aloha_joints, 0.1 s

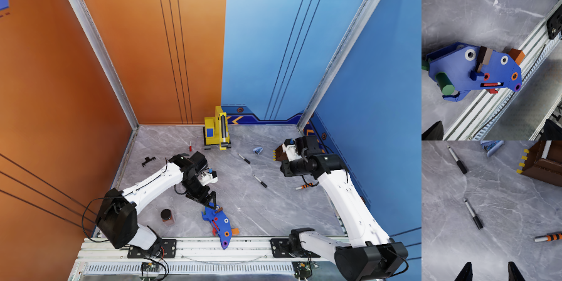R joints 6 67 70 -65 -1 -2, 268 -274 219, 47 6 -88, 13 -99 0, 34. L joints -38 86 67 -69 35 -1, 143 72 146, -33 -46 -83, -50 -66 56, 94. Camera -128 55 874, 65 0 -76, 0 -100 0
[-0.662, 1.493, 1.170, -1.211, 0.613, -0.018, 0.98, 0.110, 1.173, 1.228, -1.134, -0.016, -0.034, 0.35]

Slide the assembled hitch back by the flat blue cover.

[-0.782, 1.475, 1.206, -1.193, 0.420, -0.575, 0.99, 0.110, 1.173, 1.228, -1.134, -0.016, -0.034, 0.35]
